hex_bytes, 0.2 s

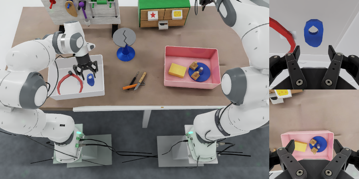R 380 754 740, 2 100 6, 99 -2 -11, 87. L -285 1060 514, 11 87 -48, 98 -2 20, 66. Camera 1110, -1 92 38, 100 1 0

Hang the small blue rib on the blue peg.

80080080080080080000081F8008468007ED7FD3FF
